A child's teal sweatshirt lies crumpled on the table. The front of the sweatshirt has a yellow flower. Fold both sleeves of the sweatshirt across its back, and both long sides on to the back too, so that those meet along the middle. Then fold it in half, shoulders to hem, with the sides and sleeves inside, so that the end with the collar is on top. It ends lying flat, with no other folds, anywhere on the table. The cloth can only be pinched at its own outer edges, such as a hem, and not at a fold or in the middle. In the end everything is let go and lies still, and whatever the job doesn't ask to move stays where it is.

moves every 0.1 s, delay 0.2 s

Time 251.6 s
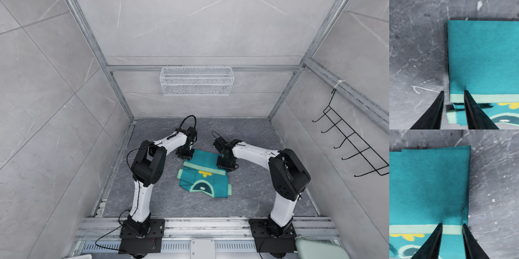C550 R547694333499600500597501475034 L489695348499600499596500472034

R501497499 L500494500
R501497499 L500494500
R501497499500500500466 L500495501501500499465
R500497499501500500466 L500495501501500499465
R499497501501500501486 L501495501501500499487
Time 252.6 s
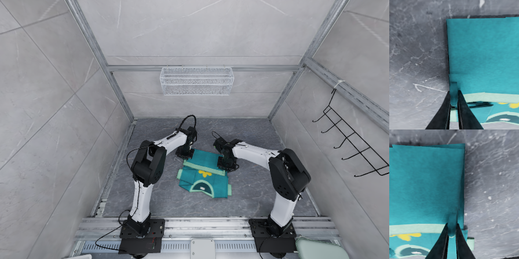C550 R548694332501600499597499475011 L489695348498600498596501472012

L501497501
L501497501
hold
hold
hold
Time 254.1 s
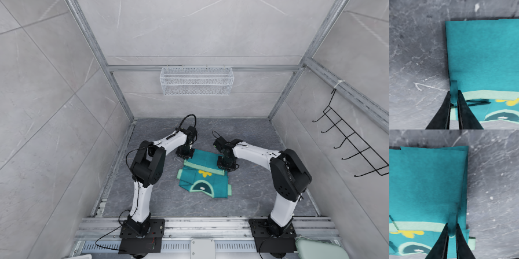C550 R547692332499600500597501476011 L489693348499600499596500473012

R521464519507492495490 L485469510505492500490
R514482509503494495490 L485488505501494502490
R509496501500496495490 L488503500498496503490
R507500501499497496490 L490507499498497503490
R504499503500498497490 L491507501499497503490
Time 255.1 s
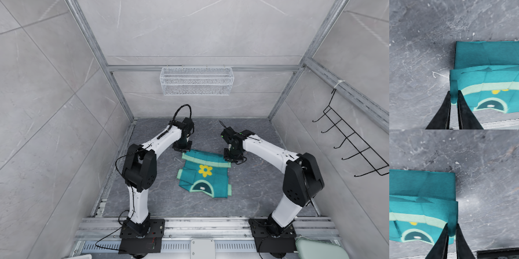C550 R554678339501600508599500485011 L486678352501600508598500481012

R500502500 L499506498
R500503500 L499506498
R500503500 L499505498
R500503500 L500505498
R499502500 L500503499
hold
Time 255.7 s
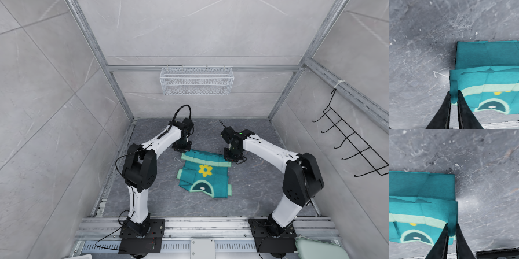C550 R555678339502600508599499485011 L486679352500600507598501481012

hold
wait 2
R501484515507499499490 L501484511507499498490
R502469530514498498490 L501469523514497497490
R503455543520496497490 L502454533521495496490
R506451546523495496490 L503439543528495495490
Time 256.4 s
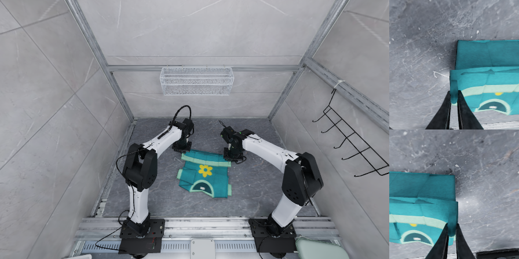C550 R554677341502599510599500486011 L486680352500600507598502481012

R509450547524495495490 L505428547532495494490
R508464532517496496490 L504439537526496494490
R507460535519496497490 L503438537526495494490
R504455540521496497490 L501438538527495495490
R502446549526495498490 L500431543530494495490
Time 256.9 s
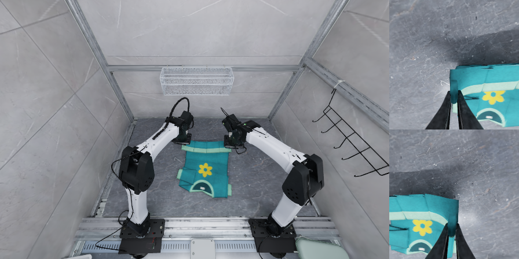C550 R555661357504594534600499492011 L486667363501596529599503487012

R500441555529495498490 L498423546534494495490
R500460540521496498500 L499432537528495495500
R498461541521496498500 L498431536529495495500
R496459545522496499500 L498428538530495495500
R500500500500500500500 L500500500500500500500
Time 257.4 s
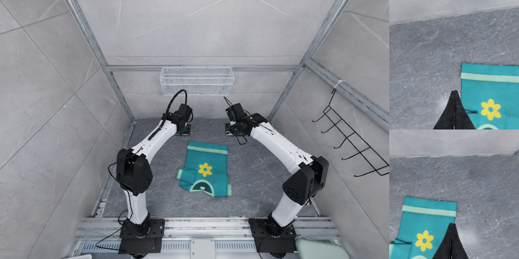C550 R555646370503583555600498497000 L485656374499587549600505493000

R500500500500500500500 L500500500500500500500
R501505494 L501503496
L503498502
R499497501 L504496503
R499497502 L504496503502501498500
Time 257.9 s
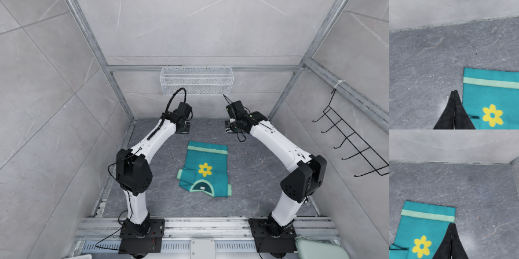C550 R555644374504581558600496499000 L484654376497585552600507495000

R498497502 L504495503502501498500
R498497502 L503504491498501498534
R498497502 L502513478494502499534
R499497502 L501519467491503499521
R499497501 L503506472494503498500
R499498500 L503497471496503496500
R500498499 L505494469496504496500
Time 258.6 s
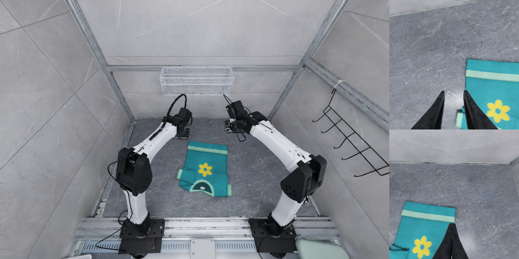C550 R555644374503581559600496499000 L481665368494592540599509494033

R500498499 L505502461493504496500
R500497499 L507500469495504497500
R500497499 L506504468493504497500
R500497499 L505505466493505497500
R500497499 L504509460491505497500
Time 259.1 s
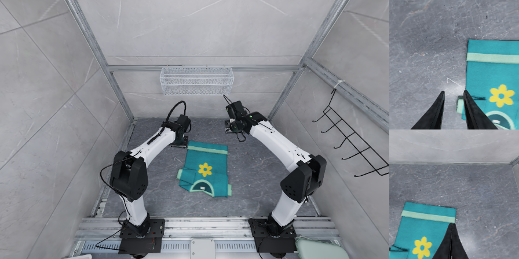C550 R555644374503581559600497499000 L481669358495595531599508491033

R500497499 L505503467493505497500
R501497500 L506504468493505497500
L506506466492505497500
L504510461491506497500
L505506467493505497500
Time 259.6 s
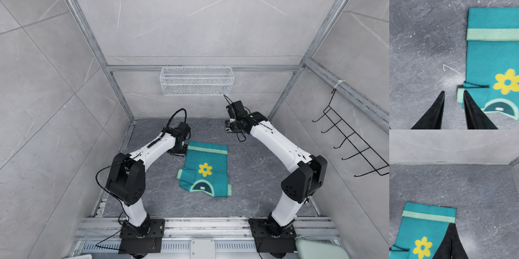C550 R555644374503580559600497499000 L480676345496598519599506487033

L505503472494505496500
L506501476495505496500
L505501477495506496500
L505500479496506497500
L506498483497506497500
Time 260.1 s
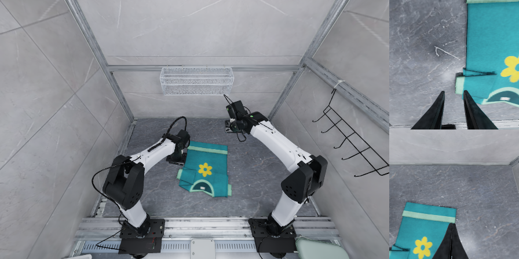C550 R555644374503580559600497499000 L479682334497600507599504483033

L506496485498505497500
L506496487498505497500
L505496487498504497500
L505496487498504497500
L505496487498505497500
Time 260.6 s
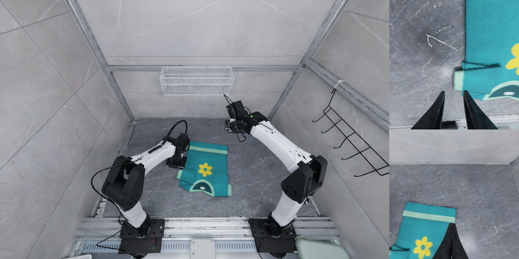C550 R554644374503580559600497499000 L479685329498600501598502480033

L505495489499505497500
L505493492500504497500
L505492494501504498500
L505491496502503498500
L505491496502503498500
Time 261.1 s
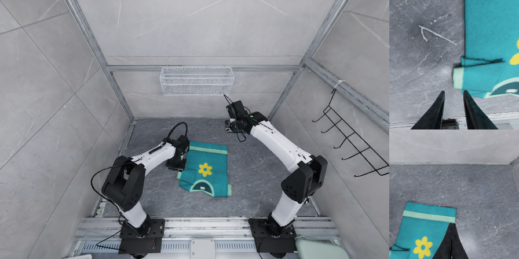C550 R554644374503580559600497499000 L479686327498600499598501479033

L505491496501503498500
L504493497501503498500
L502496497
L501498498
hold
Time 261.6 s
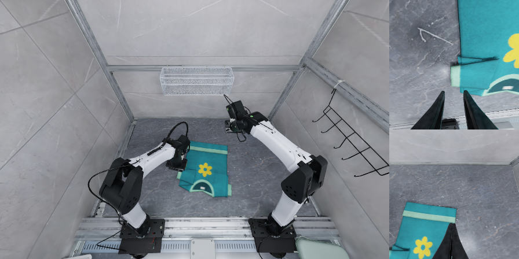C550 R554644374503580559600497499000 L480684326500600501597500477033

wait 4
L501503501
L502506502
L503508503
L503511503
L503513504
L502516504
L502518503
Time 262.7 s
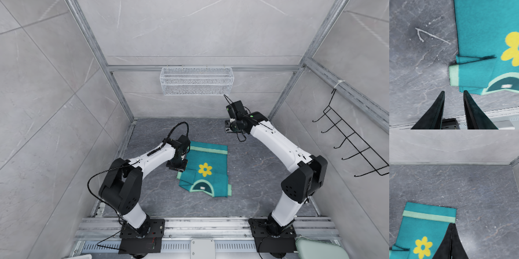C550 R554644374503580559600497499000 L481684326501600501597499476033

L501519502
L501519502
L502519503
L502519503
L502519503
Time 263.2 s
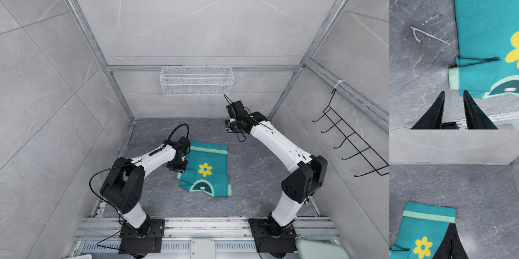C550 R554644374503580559600497499000 L481688326501600501597499476033

L501519503
L501518503
L501517503
L501517503
L501517503
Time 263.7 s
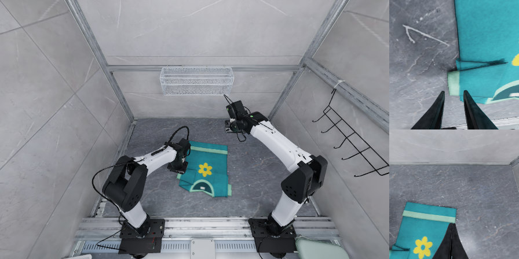C550 R554644374503580559600497499000 L481692326501600501597499476033

L501519502
L501519502
L501519502
L501519503
L501519503
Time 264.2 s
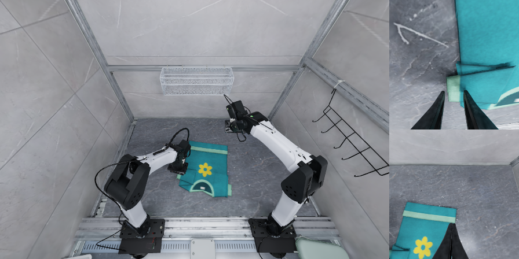C550 R554644374503580559600497499000 L481695326501600501597499476033

L501519502
L499521500
L500500500500500500500
L500500500
hold
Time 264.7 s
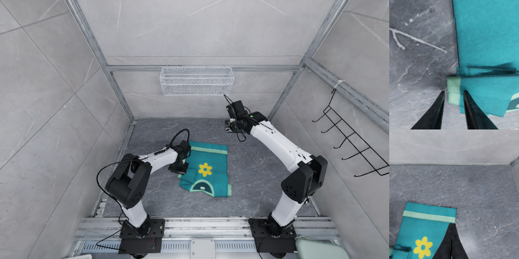C550 R554644374503580559600497499000 L482696327502600503597498476033

hold
L500502501500500500467
L501503502501500500467
L500503502501500500487
L500503502500500500489
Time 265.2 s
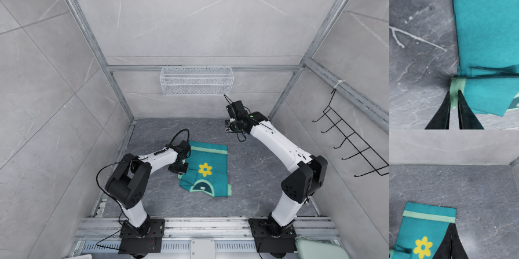C550 R554644374503580560600497499000 L482696327502600502597498476012

L500503502500500500489
L500503502501500500489
L500503502
L500503501
L500503501
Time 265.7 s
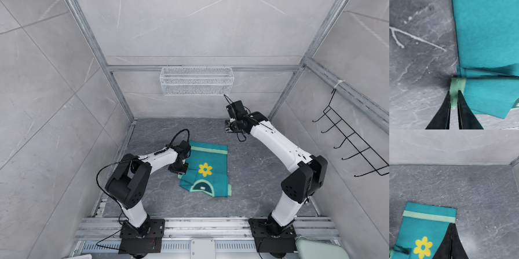C550 R554644374503580560600497499000 L482696327502600502597498475012

L499503500
L499502500
L499502500
hold
hold
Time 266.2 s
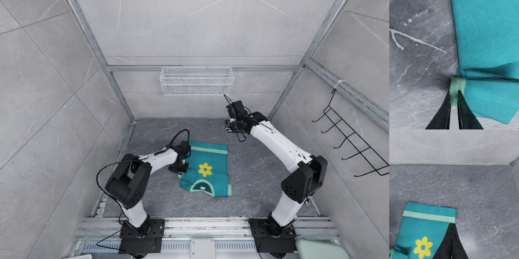C550 R554644374503580559600497499000 L482697327503600503597498475012

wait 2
L498486499498499501490
L498471498
L498460498498499502490
L498449499499499502490
L497443497499499502490
L495443494
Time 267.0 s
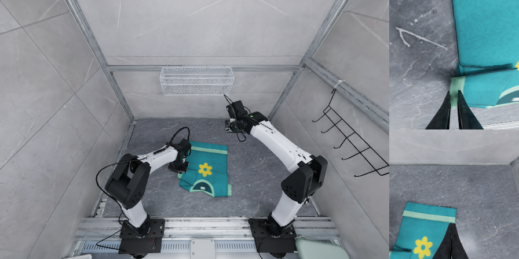C550 R554644374503580559600497499000 L482690327501600501597499475012

L493444492498498501490
L492444490497498501490
L492446490497498501490
L490445491499498498490
L487444491500498495490
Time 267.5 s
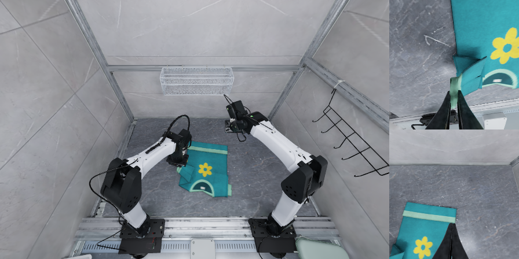C550 R554644374503580559600497499000 L482674328500600500597500475012

L486445492500498493490
L483444494501498491490
L482446494501499491490
L485454493501500492490
L477472494499500497490
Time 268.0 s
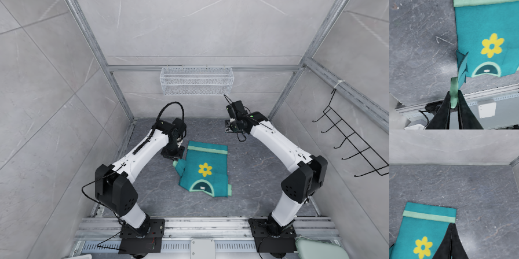C550 R554644374503580559600497499000 L478657329505600501597496478012

L468489496498501502490
L464499498497500505490
L463508500498500506490
L463517500498501507490
L466519501498501506490
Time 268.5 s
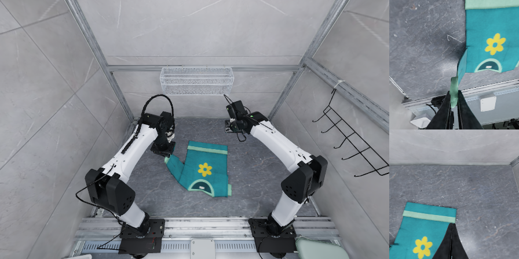C550 R554644374503580559600497499000 L468651330505600499598495480012

L471522505501501504490
L476526507503501502490
L478529507504500500490
L479529509505500499490
L479528511507500499490
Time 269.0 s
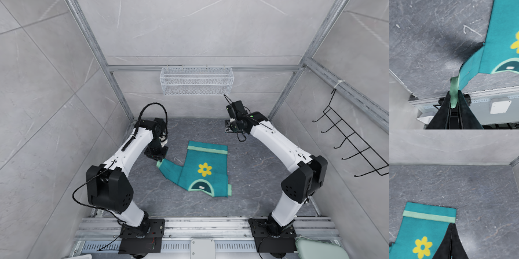C550 R554644374503580559600497499000 L456664329498600493598500480012

L480527512507500499490
L480528512507500499490
L479528514507501499490
L479529513505501500490
L483534512504501500490
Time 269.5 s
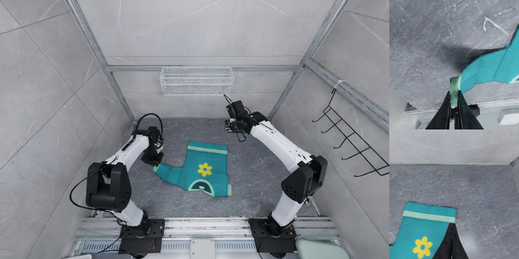C550 R554644374503580559600497499000 L447679330499600494598500482012

L488539511504501500490
L491539509504501500490
L494524510504500500490
L495509511505500500490
L499499510505500500523
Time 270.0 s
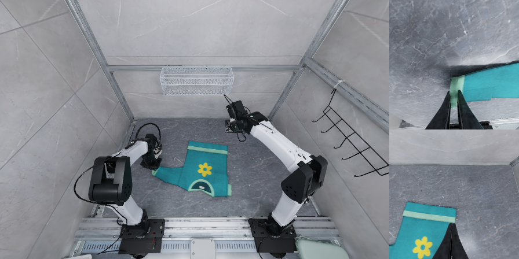C550 R554644374503580559600497499000 L443695330499600493598500481012

L502496505503499500523
L500482502501499500518
L497467501
L495462503
L506457509
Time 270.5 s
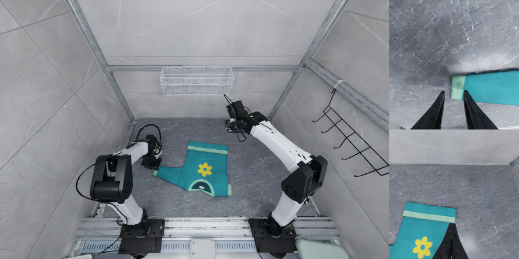C550 R554644374503580559600497499000 L443694332499600495598500480033

L516458511502500500500
R499513493495501501534 L528469514501501500500
R499526486489502502534 L537480516
R499535482485503503522 L536491514498500499500
R499545479482504503500 L534497515497497499500
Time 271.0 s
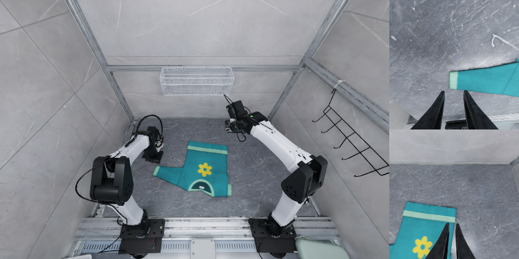C550 R554644374502581558600498499033 L450682339498600500597502477033

R499554476479505503500 L534496517498496499500
R499557476478505502500 L535494518499496499500
R499557474478505502500 L538493519500495499500
R500555474478506502500 L538493519499494499500
R501552474478506502500 L536493518499494499500
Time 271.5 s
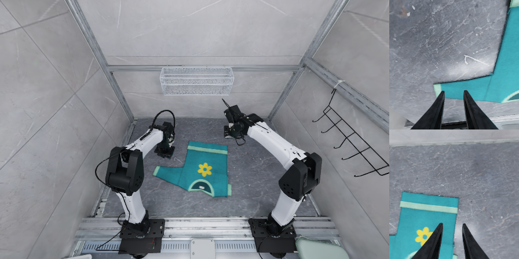C550 R553657367501591542600501496033 L464683346498600499597502475033

R501553473478506502500 L536496518499494499500
R502553471477506502500 L535498515498493499500
R503551471478506501500 L533500514498493499500
R503539477482505501500 L522499508498494500500
R503535478484505500500 L517500505498495500500
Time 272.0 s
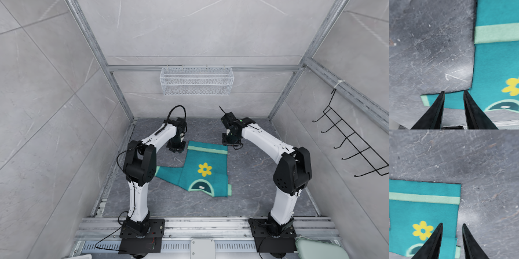C550 R553670361500597524600502492033 L478684355498600499598502478033

R503531479486504500500 L514500504498495499500
R504532479486504499500 L515501506499495499500
R505531479486504499500 L515502505499496499500
R505529480487504499500 L513501503499496499500
R505526481487504499500 L512499503499497499500
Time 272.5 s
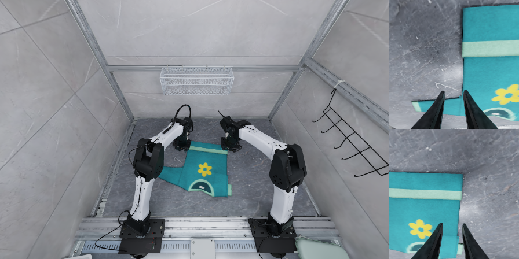C550 R552677358498599514599503489033 L485687358498600499598502481033

R505525482488503498500 L510498503499497499500
R505524482488503498500 L510498504499497499500
R506523482488503498500 L510499502499497499500
R506521482489503498500 L509498501499497499500
R506519484490503498500 L506497499
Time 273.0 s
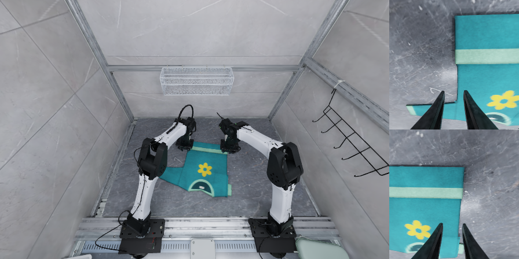C550 R552682355498600507599503487033 L489689361497600499599502483033

R506517485491503498500 L505495500
R507516485491503498500 L503495500
R507516485491502498500 L503495500
R507516485491502498500 L503495499
R506514487493502498500 L503495499
